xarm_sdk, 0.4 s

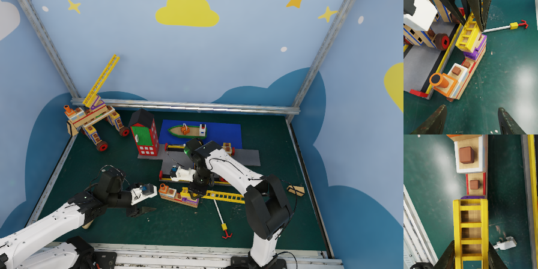R 233 -68 99, -17 21 -96, 95 -24 -22, 31. L 194 92 109, 25 -74 -62, -97 -24 -11, 61. Camera -115 -76 901, 62 -1 -78, 3 -100 3
right.set_servo_cartesian([233.5, -68.0, 98.8, -167.1, -9.0, 74.0])
right.set_gripper_position(288)
left.set_servo_cartesian([194.5, 91.6, 108.9, -170.0, -50.7, -84.0])
left.set_gripper_position(566)

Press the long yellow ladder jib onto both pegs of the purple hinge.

right.set_servo_cartesian([228.9, -72.3, 101.0, -166.7, -7.7, 73.8])
right.set_gripper_position(0)
left.set_servo_cartesian([194.5, 91.6, 108.9, -170.0, -50.6, -84.0])
left.set_gripper_position(570)
